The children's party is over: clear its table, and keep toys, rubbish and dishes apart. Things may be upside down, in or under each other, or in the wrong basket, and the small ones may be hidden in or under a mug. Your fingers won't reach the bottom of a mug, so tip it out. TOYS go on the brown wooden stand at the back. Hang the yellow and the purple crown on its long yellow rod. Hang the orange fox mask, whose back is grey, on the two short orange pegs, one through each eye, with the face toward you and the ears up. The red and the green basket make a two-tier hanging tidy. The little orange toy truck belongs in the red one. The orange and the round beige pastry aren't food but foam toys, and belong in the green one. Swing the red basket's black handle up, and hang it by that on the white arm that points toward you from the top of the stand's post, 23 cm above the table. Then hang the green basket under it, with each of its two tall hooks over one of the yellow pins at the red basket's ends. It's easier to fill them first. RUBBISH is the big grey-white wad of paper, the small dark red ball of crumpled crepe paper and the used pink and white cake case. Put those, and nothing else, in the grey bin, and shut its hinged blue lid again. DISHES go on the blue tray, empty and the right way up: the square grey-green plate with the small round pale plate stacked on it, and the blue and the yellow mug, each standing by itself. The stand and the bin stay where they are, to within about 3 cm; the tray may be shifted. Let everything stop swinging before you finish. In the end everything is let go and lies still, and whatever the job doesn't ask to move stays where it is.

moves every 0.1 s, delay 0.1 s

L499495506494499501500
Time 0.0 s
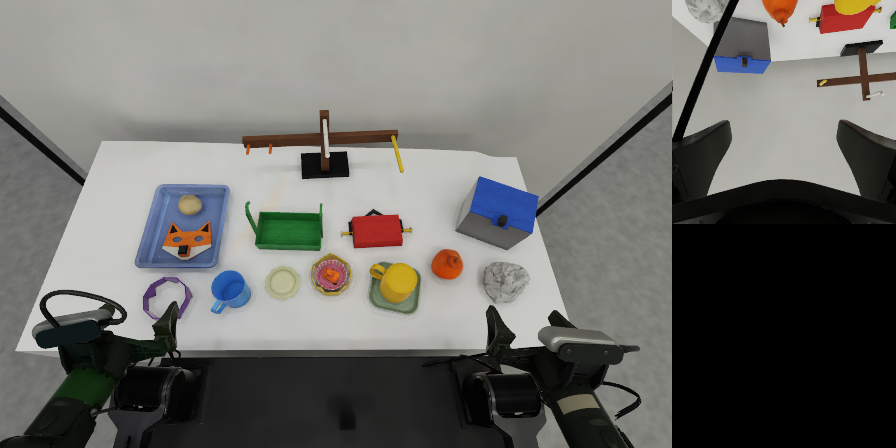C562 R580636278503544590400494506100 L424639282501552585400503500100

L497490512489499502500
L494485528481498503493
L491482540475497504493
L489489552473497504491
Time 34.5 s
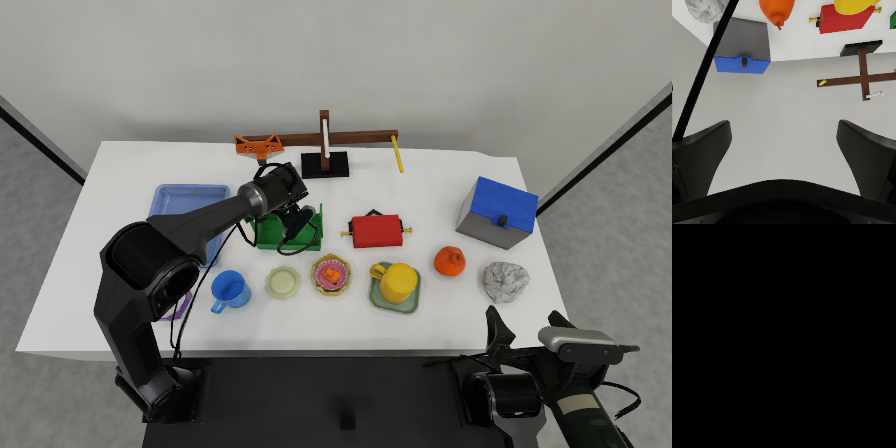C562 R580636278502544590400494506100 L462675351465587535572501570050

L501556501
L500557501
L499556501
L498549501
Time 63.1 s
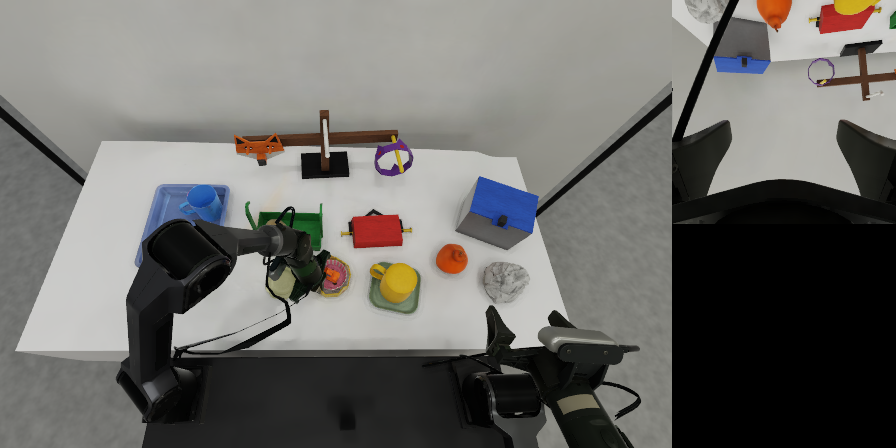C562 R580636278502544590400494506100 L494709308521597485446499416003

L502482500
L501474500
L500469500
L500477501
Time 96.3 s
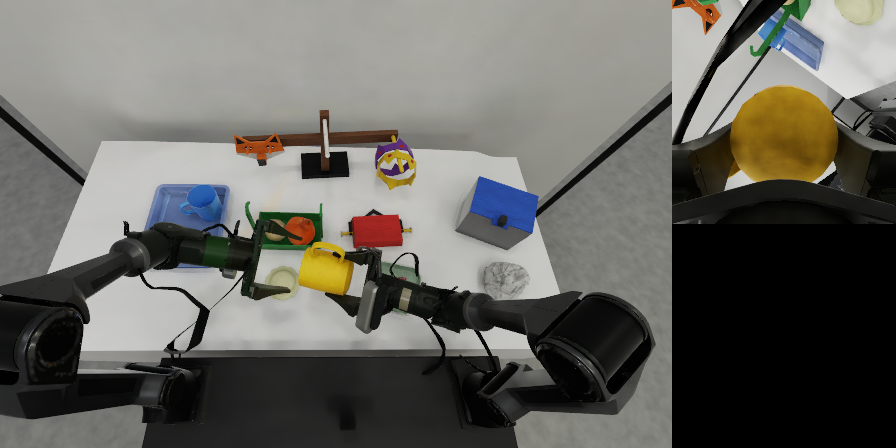C562 R502660303410522538483562423078 L484656306589545501480542411099

hold
hold
hold
hold
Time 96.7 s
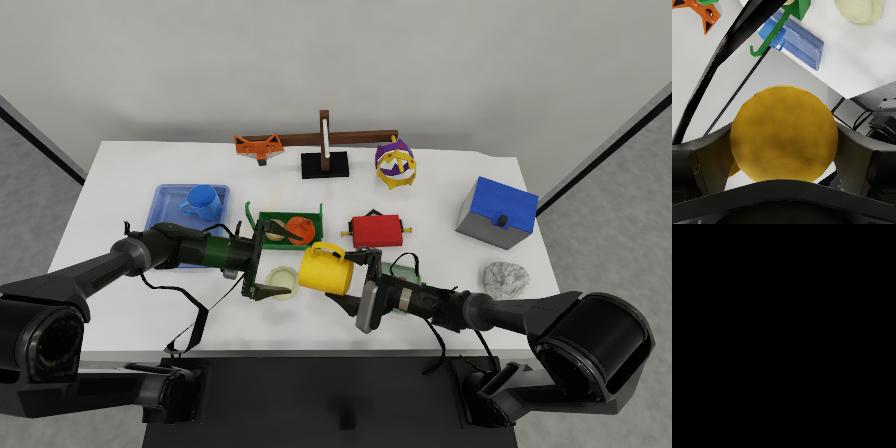C562 R502660303410522538483562423078 L484656306590544500480541411099

L504502500494500502500
L509504500489500504500
L515508499487500504500
L517512498489500505500
L519515499494500504500
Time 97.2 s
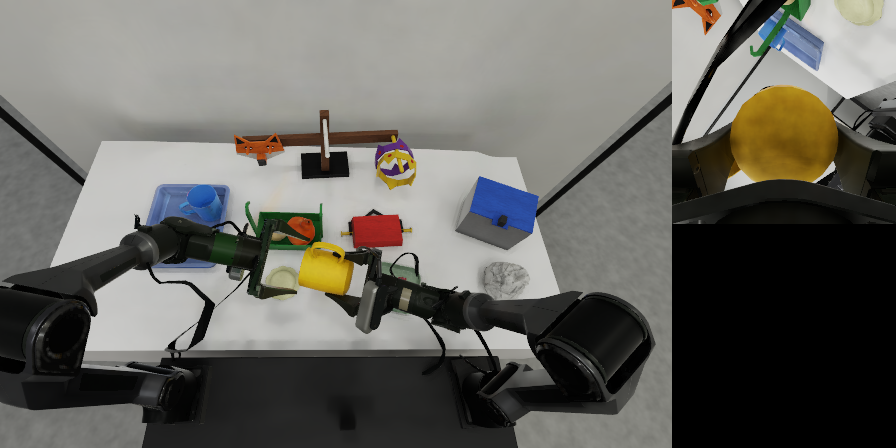C562 R502660303410522538483562423078 L488656305589545494478531407099

L521516501497499503500
L520514503
L519512504
L511508504
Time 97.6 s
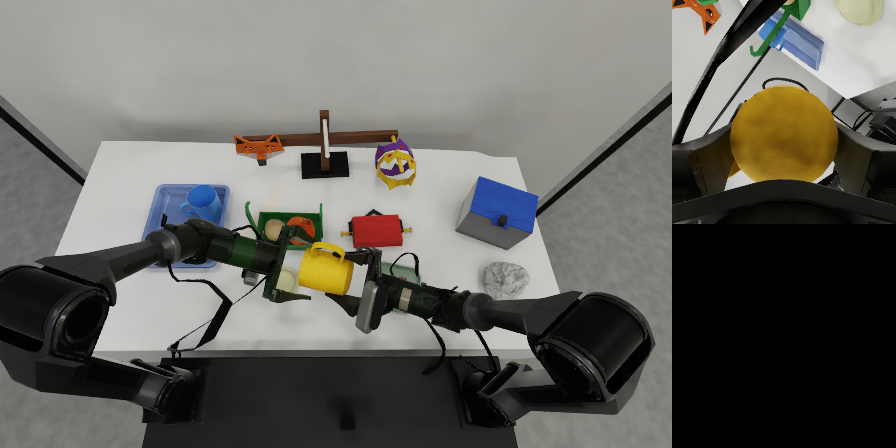C562 R502660303410522538483562423078 L495661304588546491477525406099

L505505504503499501500
L500503504503499501460
L499502504502499501460
L499503504502499502460
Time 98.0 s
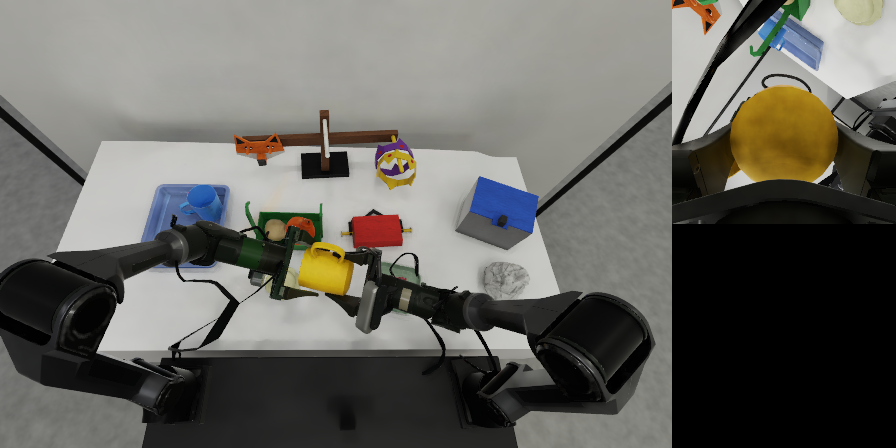C562 R502660303410522537483562423078 L498662304588546492478526406082

L499503502501500502460
L499503502501499501460
L499502502501499501460
L499502502
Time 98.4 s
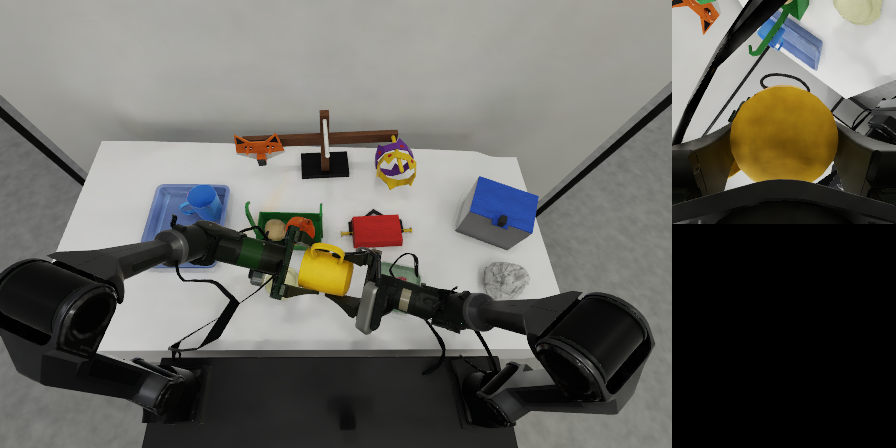C562 R502660303410522537483562423078 L498662304588546492478526406079

L499502502
L499502502
L499502501
L499502501
hold
R500499501500500500521
R500499501500500500521
R500499501500500500517
L501497496
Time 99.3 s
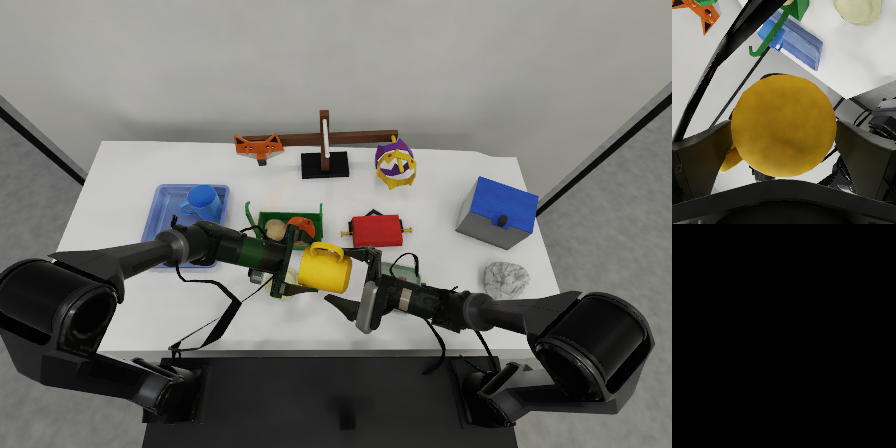C562 R502660303410522537483561423097 L497663306587549495479528407079

L501496495497502498490
L501496495498501498490
L501496496
R513497495 L501497497
